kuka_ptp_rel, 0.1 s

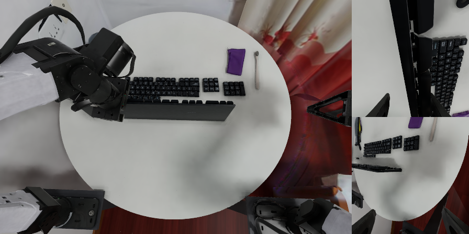R joints -30 74 62 -76 -39 -28, 232 -321 189, 36 53 -77, 9 -84 -54, 91. L joints -32 90 65 -54 -5 -114, 273 158 103, 20 -2 -98, 97 -12 21, 50. Camera 62 -7 558, 38 3 -93, 4 -100 -2

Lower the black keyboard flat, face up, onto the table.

R: GRIP(91.8)
L: PTP_REL {A1 -1.68, A2 -2.82, A3 -3.44, A4 3.12, A5 -1.83, A6 1.80}
L: GRIP(51.4)
